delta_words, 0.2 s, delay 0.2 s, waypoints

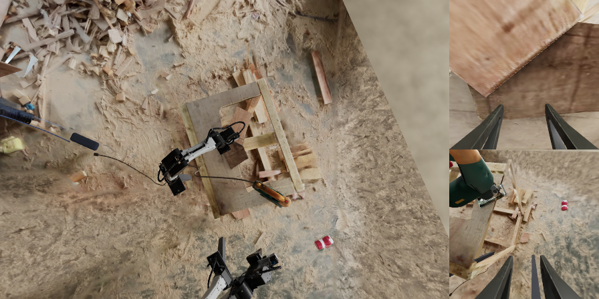R 194 1261 -387, 46 80 38, 53 10 -84, 40. L -8 1403 192, 14 99 0, 46 -6 -89, 61. Camera 2164, 0 99 12, 100 0 0

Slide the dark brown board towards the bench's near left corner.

R up 1 cw 1 open 1 L right 20 down 15 near 46 tipnear 3 ccw 6 tipleft 1 open 11
